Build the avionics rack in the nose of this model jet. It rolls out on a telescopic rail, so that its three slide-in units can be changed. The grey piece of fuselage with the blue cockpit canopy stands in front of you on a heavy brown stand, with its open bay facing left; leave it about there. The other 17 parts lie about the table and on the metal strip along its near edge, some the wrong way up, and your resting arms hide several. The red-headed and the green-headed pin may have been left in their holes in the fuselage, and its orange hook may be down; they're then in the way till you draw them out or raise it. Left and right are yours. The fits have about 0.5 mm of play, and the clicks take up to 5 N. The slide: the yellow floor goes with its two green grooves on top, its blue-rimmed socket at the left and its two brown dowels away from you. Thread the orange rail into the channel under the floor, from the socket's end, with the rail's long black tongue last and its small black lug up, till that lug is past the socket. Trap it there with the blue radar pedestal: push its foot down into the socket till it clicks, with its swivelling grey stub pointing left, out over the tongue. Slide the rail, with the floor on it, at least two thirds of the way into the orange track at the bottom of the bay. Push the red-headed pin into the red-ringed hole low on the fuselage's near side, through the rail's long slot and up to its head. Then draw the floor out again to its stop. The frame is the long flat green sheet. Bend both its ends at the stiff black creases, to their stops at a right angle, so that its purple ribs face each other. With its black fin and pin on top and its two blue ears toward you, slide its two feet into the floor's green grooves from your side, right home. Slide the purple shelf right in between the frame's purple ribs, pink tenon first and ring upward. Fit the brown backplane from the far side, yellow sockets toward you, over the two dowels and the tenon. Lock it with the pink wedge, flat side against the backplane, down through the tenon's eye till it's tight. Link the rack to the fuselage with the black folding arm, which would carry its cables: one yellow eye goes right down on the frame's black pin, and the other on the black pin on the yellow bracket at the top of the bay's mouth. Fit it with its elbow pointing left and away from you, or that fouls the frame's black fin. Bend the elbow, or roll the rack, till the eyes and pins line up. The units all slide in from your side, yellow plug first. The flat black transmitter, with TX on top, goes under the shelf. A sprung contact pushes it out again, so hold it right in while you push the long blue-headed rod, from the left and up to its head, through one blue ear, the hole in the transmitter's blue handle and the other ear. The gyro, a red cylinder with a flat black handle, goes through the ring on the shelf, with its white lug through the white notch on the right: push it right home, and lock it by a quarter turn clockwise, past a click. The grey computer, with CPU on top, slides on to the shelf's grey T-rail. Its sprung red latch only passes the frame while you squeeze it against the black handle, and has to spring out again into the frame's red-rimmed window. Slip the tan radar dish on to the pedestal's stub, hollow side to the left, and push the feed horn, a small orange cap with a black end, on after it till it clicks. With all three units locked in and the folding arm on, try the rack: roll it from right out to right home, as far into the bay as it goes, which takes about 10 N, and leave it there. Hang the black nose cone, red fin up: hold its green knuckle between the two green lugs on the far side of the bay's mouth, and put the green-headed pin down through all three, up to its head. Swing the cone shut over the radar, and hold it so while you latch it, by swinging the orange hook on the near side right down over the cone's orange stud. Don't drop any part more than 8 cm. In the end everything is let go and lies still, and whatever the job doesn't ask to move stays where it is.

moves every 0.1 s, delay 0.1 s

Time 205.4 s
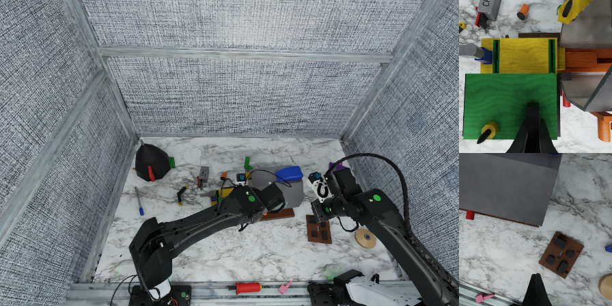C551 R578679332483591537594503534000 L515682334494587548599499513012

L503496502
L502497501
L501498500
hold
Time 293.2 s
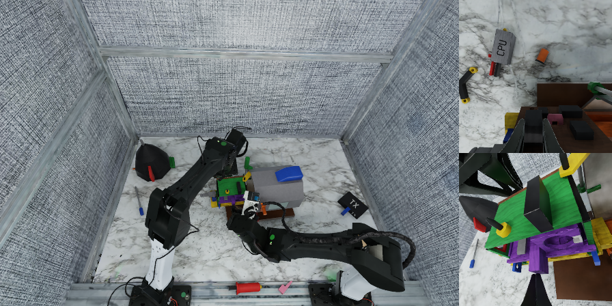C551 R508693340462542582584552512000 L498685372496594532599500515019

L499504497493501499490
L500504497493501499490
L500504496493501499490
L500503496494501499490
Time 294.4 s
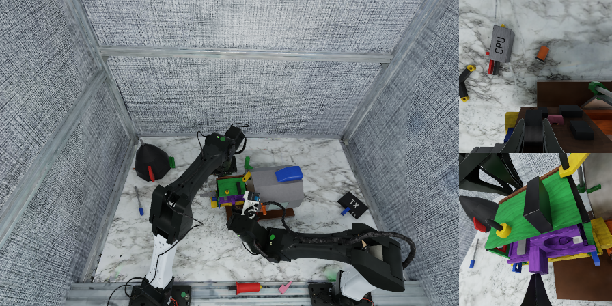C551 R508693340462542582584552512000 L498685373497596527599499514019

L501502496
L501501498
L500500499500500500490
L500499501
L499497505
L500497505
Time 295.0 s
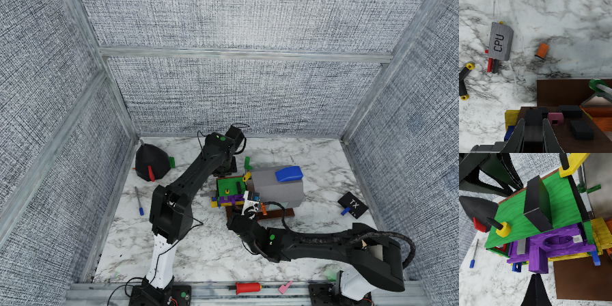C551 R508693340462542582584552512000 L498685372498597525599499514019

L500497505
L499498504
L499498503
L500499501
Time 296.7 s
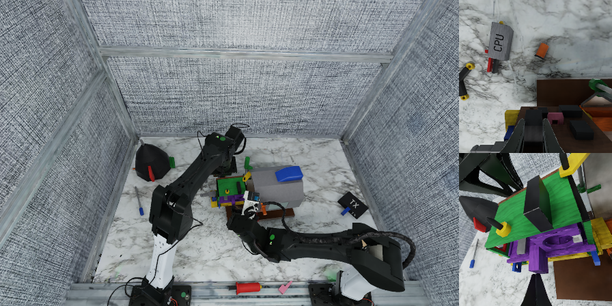C551 R508693340462542582584552512000 L498685372498597525599499514019

L500502489497501501490
L500502489497501501490
L500502489497501501490
L500502489497501501490
L500502489497501501490
L500502489497501501490
L500502489497501501490
L500502489497501501490
L500502495499500501490
L501501502500500500490
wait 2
L501501501500500500518
L501501501500500500518
L500500502501500500513
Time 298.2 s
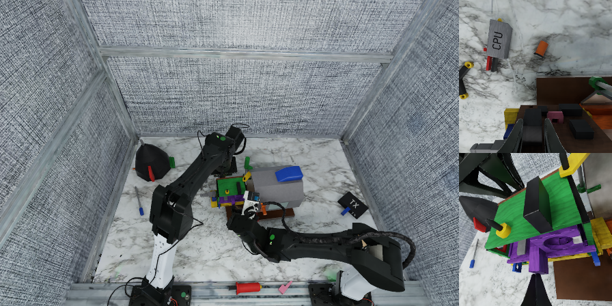C551 R508693340462542582584552512000 L499686370499598521599498512035

L498496508504498501500
L497496507504498502500
L497496507504498502500
L497481502504498501500
L497467498504498501500
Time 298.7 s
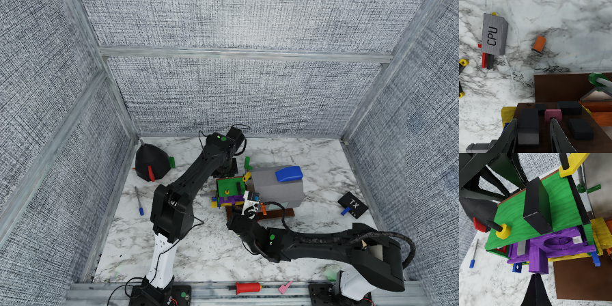C551 R508693340462542582584552512000 L499686370500598521599498512035

L497469498504498501500
L496479499503498501500
L493493500502497502500
L493496502502497502500
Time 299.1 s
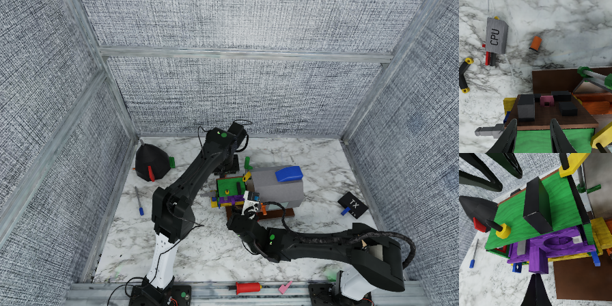C551 R508693340462542582584552512000 L500680369500598522599497510035

L494495505503497501500
L495495506504497501500
L495495506504497501500
L496495506503498501500
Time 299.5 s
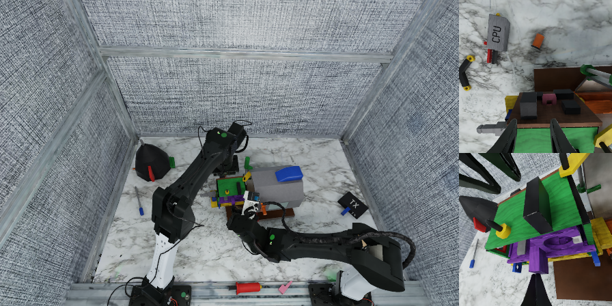C551 R508693340462542582584552512000 L499680368499598521599498511035

L497495505503498501500
L499495504
L500497502
L500498501
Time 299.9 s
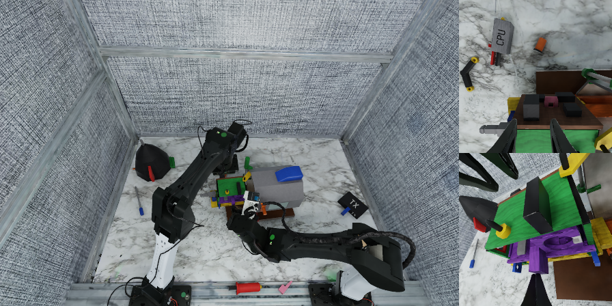C551 R508693340462542582584552512000 L499679369498597523599499513035

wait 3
R503499502501501501500
R505498504
R505497504501502501500
R505497506
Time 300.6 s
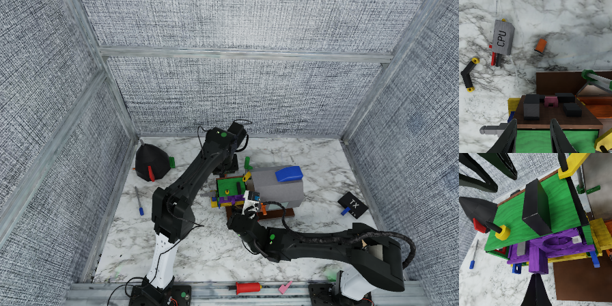C551 R508693341462542583584553512000 L499679369497597524599499513035

R505496507502502501500
R505496507502502502500
R504496505
R504496505
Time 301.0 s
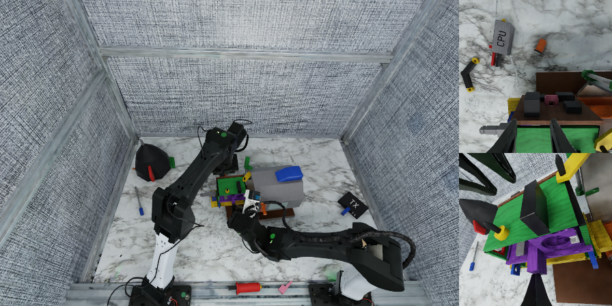C551 R509693342463542583584553511000 L499679369497597524599499513035

R504497505
R504497505
R504497505
R504497504
R504497504
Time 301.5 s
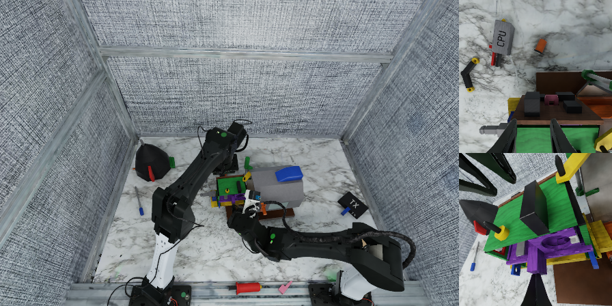C551 R509693342462541583584554511000 L499679369497597524599499513035

R504497504
R504497504
R504497504
R503499497500501499500
R501501490499499498500
R501501490
R502501485
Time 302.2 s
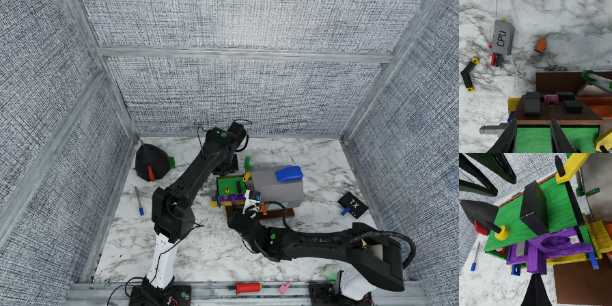C551 R509693342462541583583554512000 L499679369497597524599499513035

R502501482
R502501480
R500502479
R499504478
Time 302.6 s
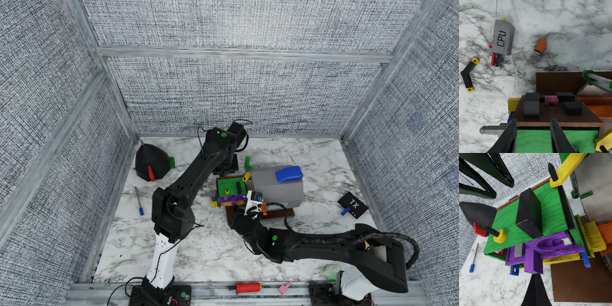C551 R510692341464540584584554511000 L499679369497597524599499513035

R499505478498498498500
R500505479498498498500
R499504482498498499500
R499503484497498499500
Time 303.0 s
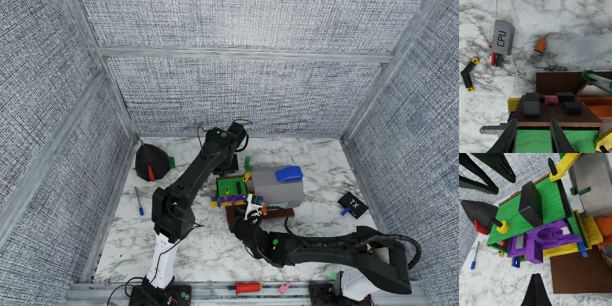C551 R511692338464540584584553511000 L499679369497597524599499513035

R498504486497498499500
R498504487498498498500
R497503487498498498500
R497503487498498498500
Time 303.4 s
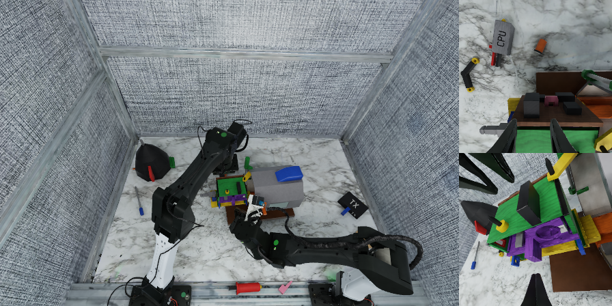C551 R511692337464540584584554510000 L499679369497597524599499513035

R497503489498498499500
R499501495
hold
hold
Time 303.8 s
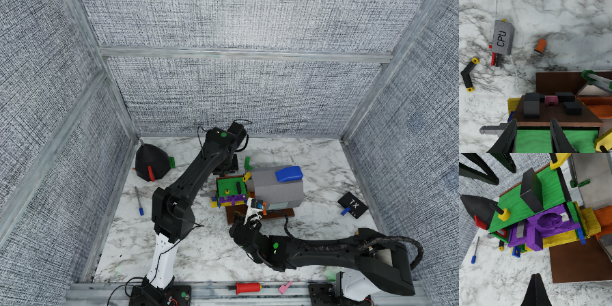C551 R510693334463542583584553511000 L499679369497597524599499513035

hold
hold
R507504489502487494514
R514508477503474487507
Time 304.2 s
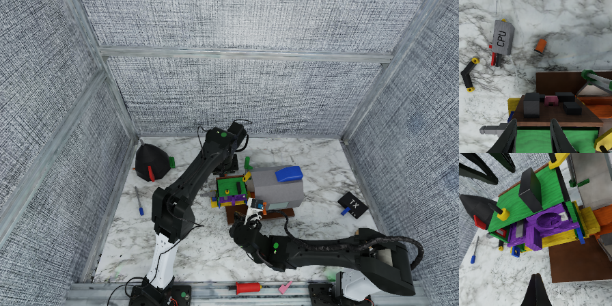C551 R511694334463542583585552512003 L499679369497597524599499513035

R520512468504462482507
R514510465505456480500
R511511465505452480507
R510515463505451478505
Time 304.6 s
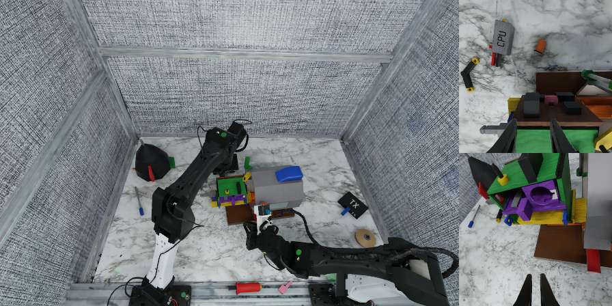C551 R520696325447548570584538538010 L499679369498597524599499513035

R513519460505449476507
R515523456505448475505
R519527454504448474508
R521529451503447474506
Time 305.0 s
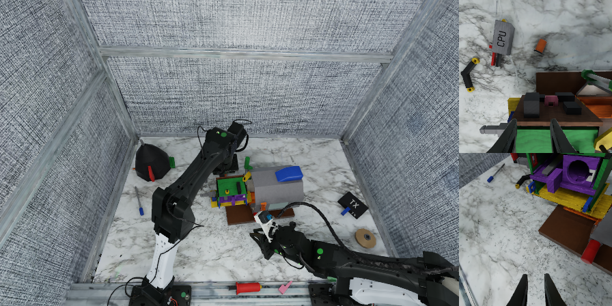C551 R528699315431558543562517576021 L499679369498597524599499513035

R523530450503447473508
R525530449502447474505
R526525449502447475507
R525518451502448477505
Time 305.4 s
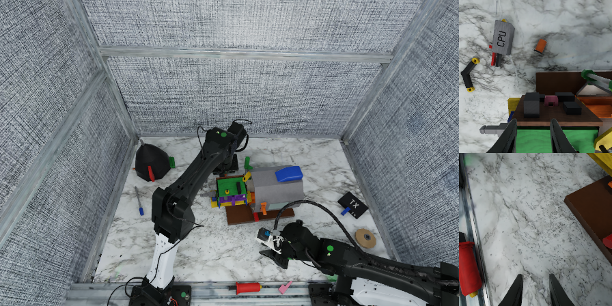C551 R536706304435574518530503595029 L499679369498597524599499513035

R526514453502448479508
R528516453501449478505
R531519452500449477507
R533518452499449476505
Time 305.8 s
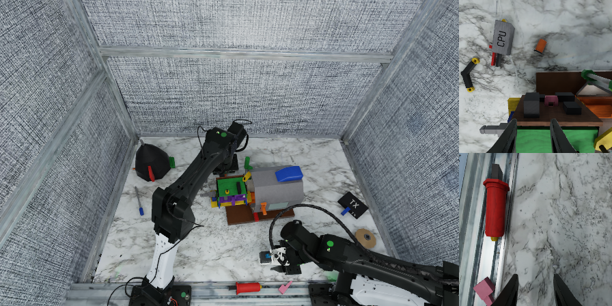C551 R545711293453588494479495598039 L499679369498597524599499513035

R533516454499451477500
R533515458499454478500
R525510471498468484500
R518506484497482490500
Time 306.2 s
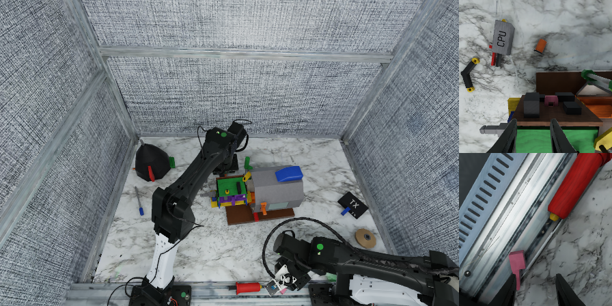C551 R553715281478596481439502579042 L499679369498597524599499513035

R511501492497491494500
R507500494497495496500
R505500494496497497500
R504500494496497497500
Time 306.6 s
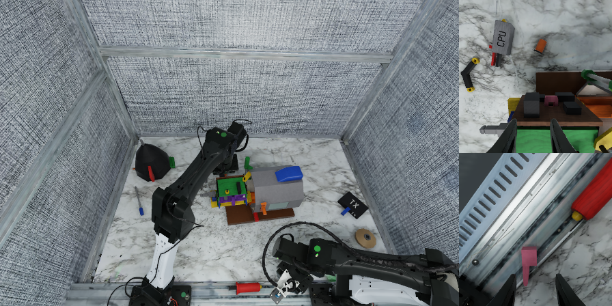C551 R554716281481596481435502576042 L499679369498597524599499513035

R503500494496498497500
R502500495496499498500
R501500495497499499500
R500500496
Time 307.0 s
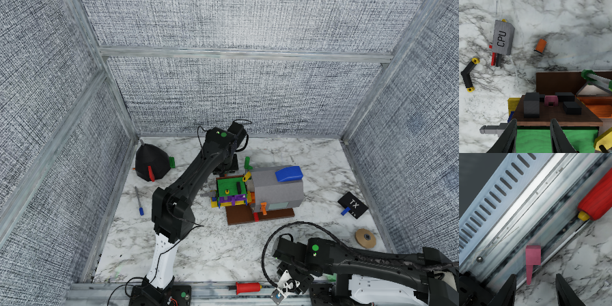C551 R555716281484596479433505574042 L499679369498597524599499513035

R500500498
hold
hold
hold
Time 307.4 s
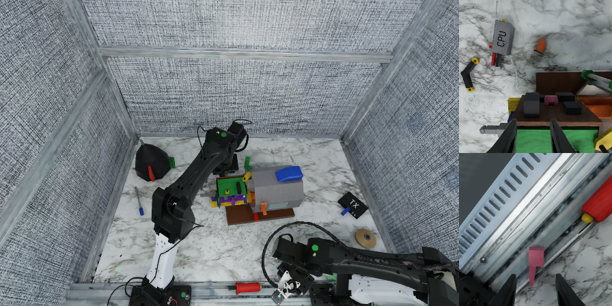C551 R556716280485596477433507574042 L499679369498597524599499513035

hold
R499503500
R498505499
R498508498
R498510498
R499512497
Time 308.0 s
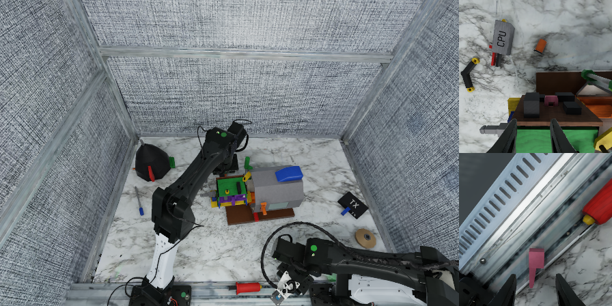C551 R555716280485596477432507573042 L499679369498597524599499513035

R501514497
R501515497
R501515497501502499500
R500514497
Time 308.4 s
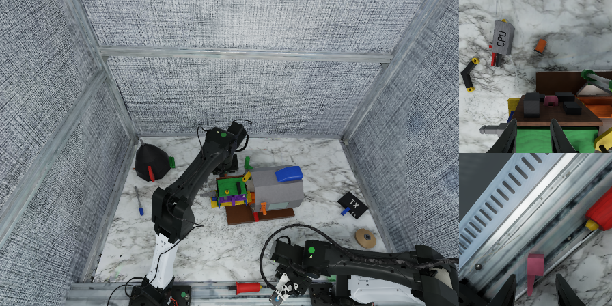C551 R554719279485596477431507572042 L499679369498597524599499513035

R500514497
R501514499501503499500
R502515499501503499500
R502512500
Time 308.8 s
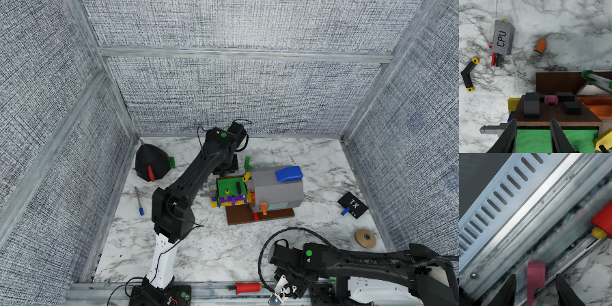C551 R554721278485596477431507572042 L499679369498597524599499513035

R502509500
R502507501502502499460
R504506500501502499460
R505507501501502498480
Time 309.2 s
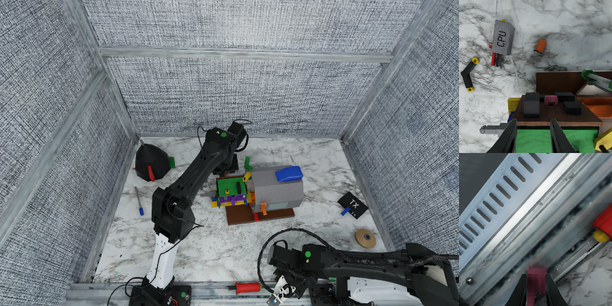C551 R553722278484596477432506573019 L499679369498597524599499513035

R505507501501502498482
R505506501501502498482
R505506501501501498482
R505506501
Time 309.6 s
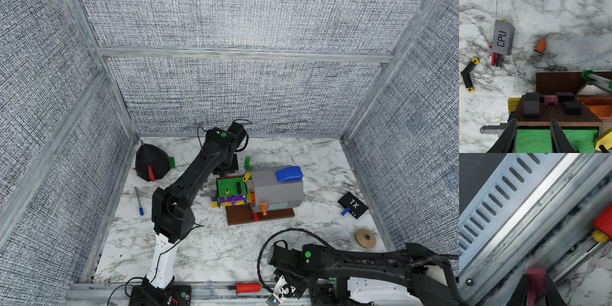C551 R553722278484596477432506573019 L499679369498597524599499513035

R505506501
R505506501
R505506501
R505506501
R505506501
R505506501
R505506501
R505499501
R505491501
R501476507497507502490
R494462514494513507490
R484449523488522513490
